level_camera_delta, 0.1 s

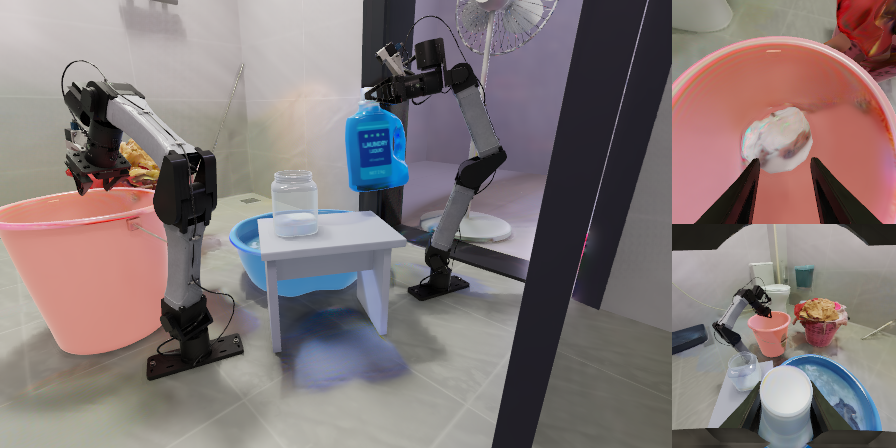R 84 -34 944, -98 19 -6, -6 4 100, 44. L -557 171 759, -53 80 29, 48 0 87, 52. Camera 533, 0 32 95, 100 0 0

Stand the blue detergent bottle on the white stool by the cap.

R491485448502468508456 L500500500500500500501
